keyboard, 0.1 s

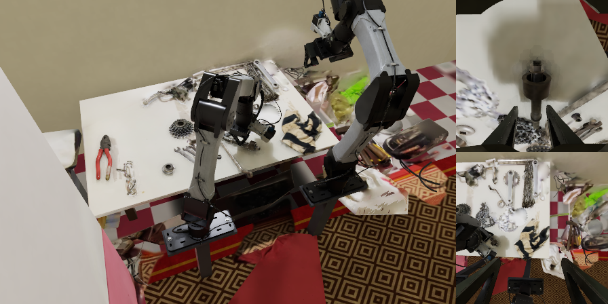R 288 558 870, -19 89 42, 93 2 37, 92. L 52 825 788, 0 100 2, -42 1 -91, 45. Camera 856, 0 75 66, 100 0 0

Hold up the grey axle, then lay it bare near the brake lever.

L> f2 x1
